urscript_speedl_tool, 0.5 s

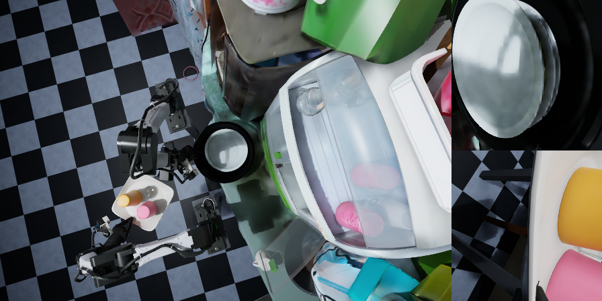R -446 1089 -230, 32 67 67, 37 -74 57, 8. L -134 1078 78, 64 76 9, -70 62 -35, 25. Camera 1233, 0 100 9, 100 0 0

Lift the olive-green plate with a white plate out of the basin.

speedl(in_tool([0.002, 0.000, -0.001, 0.01, 0.00, 0.00]), a=5) # right
rq_move(255) # right
speedl(in_tool([-0.003, 0.030, 0.059, -0.01, 0.02, 0.06]), a=5) # left
rq_move(184) # left
